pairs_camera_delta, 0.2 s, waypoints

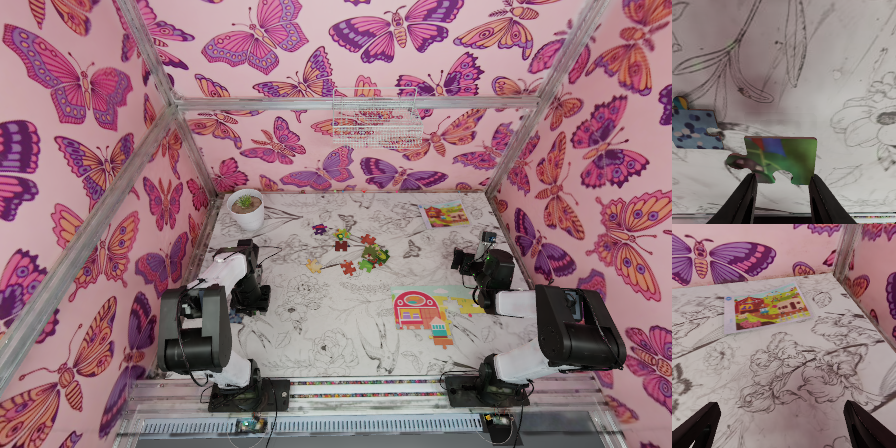R 435 92 940, 11 -43 89, 99 13 -6, 92. L -231 259 856, 2 72 69, 100 -5 2, 40. Camera 879, 0 -63 -77

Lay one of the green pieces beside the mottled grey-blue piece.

R: position x=+0 y=+0 z=+0 rotation rx=+0.1 ry=+0.0 rz=+0.0 | L: position x=-11 y=+1 z=+7 rotation rx=+2.1 ry=+0.5 rz=+2.2 grip=-4
